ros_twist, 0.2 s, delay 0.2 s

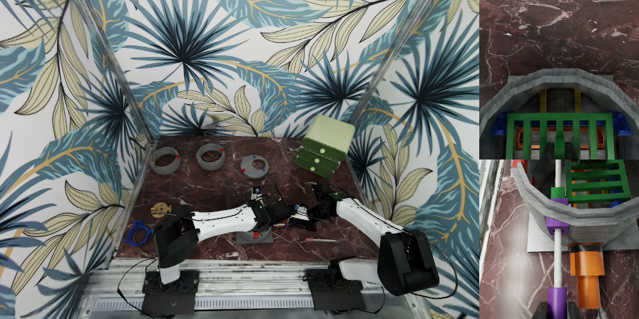R 191 -160 89, -5 67 -74, 100 1 -6, 14. L 223 -13 101, 50 1 -86, 2 -100 0, 7. Camera -99 68 890, 61 -2 -79, -1 -100 2

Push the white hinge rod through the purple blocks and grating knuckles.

right_twist: {linear: {x: -0.001, y: 0.002, z: 0.000}, angular: {x: 0.00, y: 0.00, z: 0.00}}
right_gripper: {position: 0.012}
left_twist: {linear: {x: 0.000, y: 0.000, z: 0.000}, angular: {x: 0.00, y: 0.00, z: 0.00}}
left_gripper: {position: 0.000}
